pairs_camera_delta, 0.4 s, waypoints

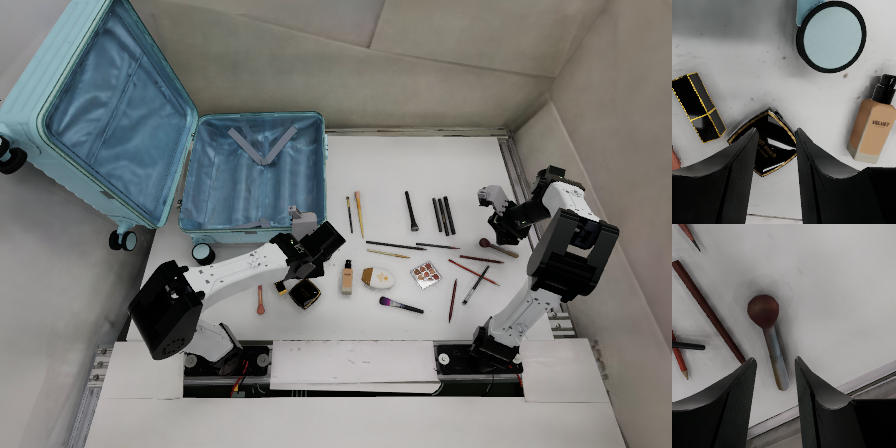R 462 35 1022, -32 30 90, 55 -71 44, 33. L -75 113 953, -5 -3 100, 99 -9 5, 31. Camera 965, 0 -51 -86

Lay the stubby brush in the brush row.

R: position x=+4 y=+11 z=+11 rotation rx=+1.2 ry=-5.8 rz=-4.4 grip=+1 | L: position x=-112 y=+45 z=-3 rotation rx=+1.3 ry=+0.2 rz=+0.6 grip=+1
